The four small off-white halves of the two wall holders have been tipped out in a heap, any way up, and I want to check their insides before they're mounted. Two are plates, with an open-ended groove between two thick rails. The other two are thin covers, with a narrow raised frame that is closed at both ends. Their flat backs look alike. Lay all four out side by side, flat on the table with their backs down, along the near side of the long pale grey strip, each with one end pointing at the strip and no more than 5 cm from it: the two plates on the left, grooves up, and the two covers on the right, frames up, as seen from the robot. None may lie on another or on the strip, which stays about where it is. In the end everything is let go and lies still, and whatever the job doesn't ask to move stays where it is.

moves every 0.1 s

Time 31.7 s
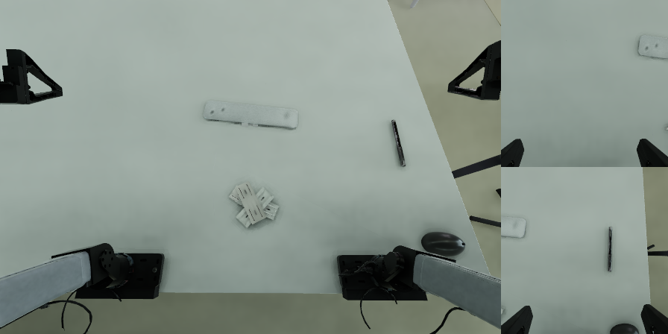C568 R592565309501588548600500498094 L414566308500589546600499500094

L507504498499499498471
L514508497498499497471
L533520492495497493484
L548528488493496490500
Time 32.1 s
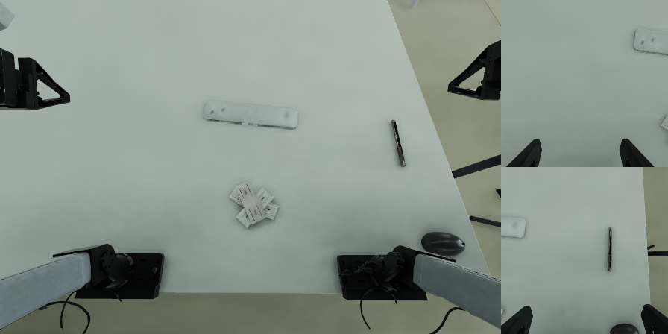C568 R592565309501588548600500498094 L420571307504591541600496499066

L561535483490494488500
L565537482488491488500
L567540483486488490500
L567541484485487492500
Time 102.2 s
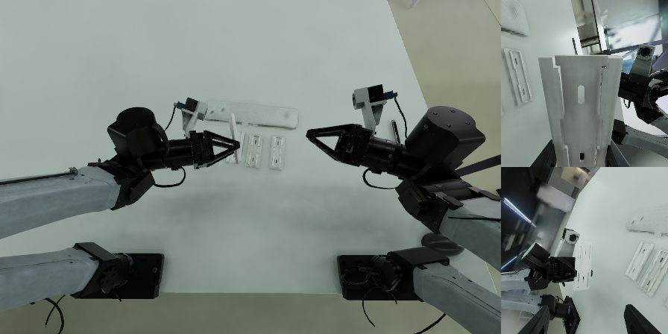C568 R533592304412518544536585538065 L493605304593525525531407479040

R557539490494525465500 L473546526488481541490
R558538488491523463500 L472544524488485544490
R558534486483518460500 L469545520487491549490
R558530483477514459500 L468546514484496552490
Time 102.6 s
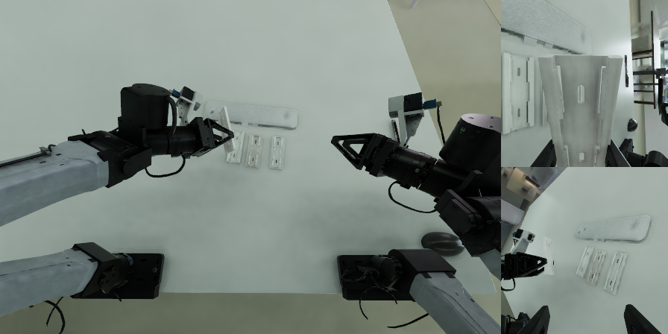C568 R550595303435544562569568524065 L487612315572559536566425492040

R556530480468507461500 L466552509480502556490
R554532475461502463500 L463554504477506559490
R542532472463498472500 L460550500475512559490
R531526470468496479500 L458544496474515558490
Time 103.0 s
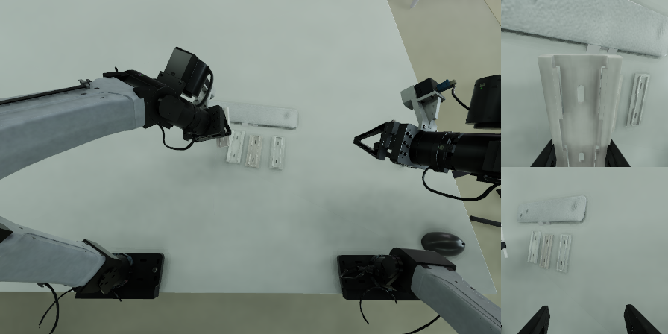C568 R564600302458578547589546503065 L483623323534592520594466497040

R517518471479496487500 L462545490477514546490
R509510478487497493500 L466547484481511535490
R505507484492498496500 L471542479485507523490
R503505489495499498500 L481534485490504515490
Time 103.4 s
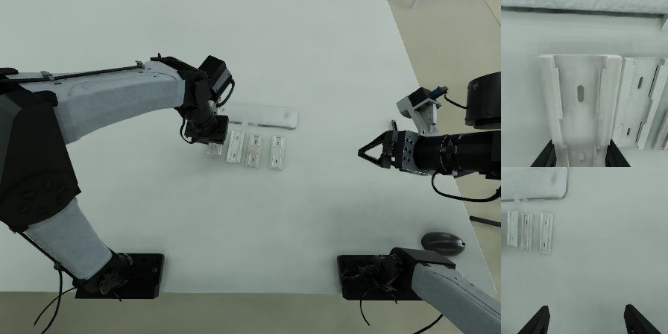C568 R567603298463586536592539501065 L476635322506600504599495489040

R503503493496499498500 L490523492494502508490
R503502494497500499500 L493519494496500506490
R502501496 L494517493496500505490
R501501498 L494516492496500505490
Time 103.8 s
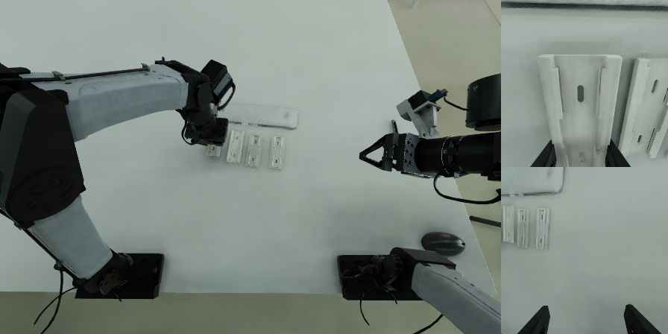C568 R568603296464587534592538500065 L475637322503600504599497488040

L495515492495500504490
L495514492495499504490
L495513492495499504490
L495513492495499504490
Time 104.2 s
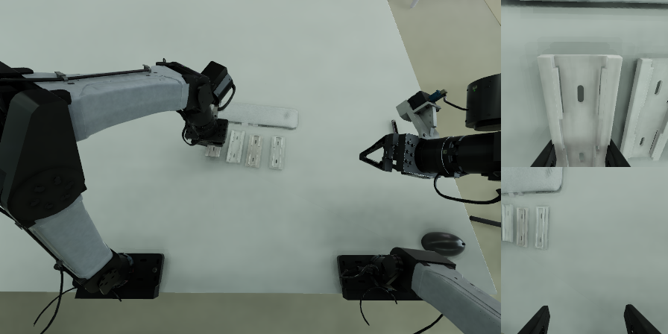C568 R568603296464587534592538500065 L474638321503600503599498487040

L496511493496499504490
L497507495497499503490
L497502496
L498500498
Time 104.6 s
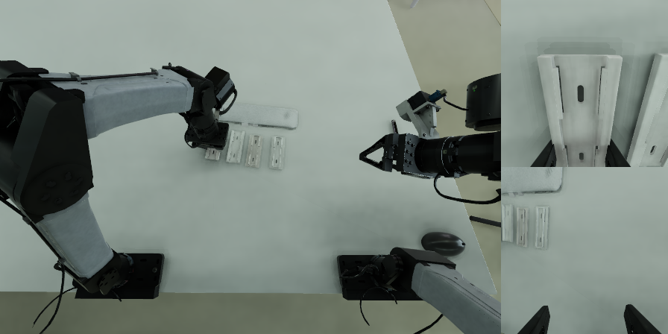C568 R568603296464587534592538500065 L474640320500600500599500487040

L498499499
hold
hold
hold
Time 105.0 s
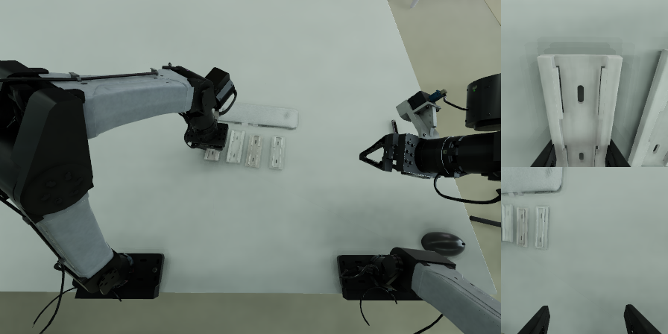C568 R568603296464587534592538500065 L473640320500600499599500488040

hold
hold
L501499501501500499514
L501499501500500500512
L501499501500500500508
